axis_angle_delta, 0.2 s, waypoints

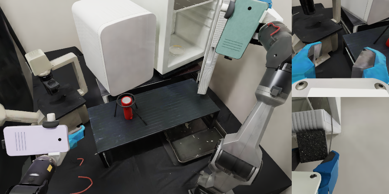R 313 -512 604, 88 -48 -1, -3 -8 100, 59. L 342 145 269, 86 -31 -40, -34 -94 0, 70. Camera -121 37 839, 63 -27 -73, -39 -92 0

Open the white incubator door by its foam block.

right position: -2.0 -4.8 0.4; rotation: -0.67 0.36 -0.65 6.2; gripper: 5.3
left position: 0.0 -0.1 -0.1; rotation: 0.27 0.00 -0.96 0.4; gripper: 7.0
